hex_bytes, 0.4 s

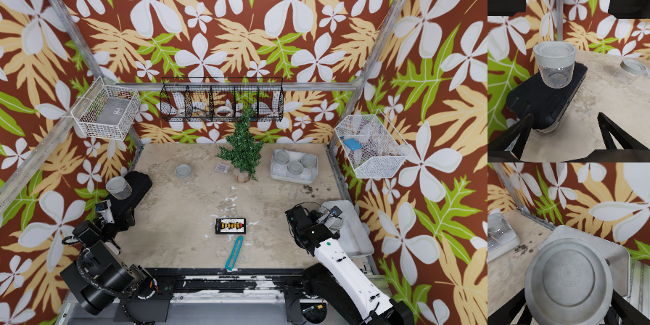R 321 752 311, 73 49 48, 55 -1 -83, 76. L -524 801 386, -14 36 92, 99 -5 16, 90. Camera 906, 0 78 63, 100 0 0

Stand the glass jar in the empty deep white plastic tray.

7A985985A73B7BA87B56A8027E98928037FE80700F
